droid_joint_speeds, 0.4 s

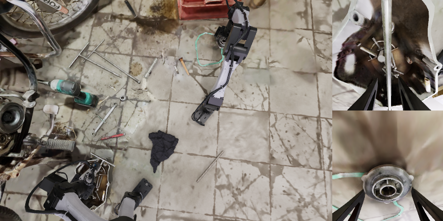R joints -65 130 103 -62 2 13, 183 -710 20, -2 -3 -100, -98 -21 2, 92. L joints 15 80 59 -70 0 96, 216 372 104, -1 1 -100, -99 -17 1, 40. Camera 45 11 964, 14 -16 -98, -77 -64 0

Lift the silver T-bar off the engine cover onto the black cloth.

[-0.01, 0.00, -0.01, 0.01, -0.02, 0.00, 0.00, 0.00, 0.00, 0.00, 0.00, 0.00, 0.00, 0.57]
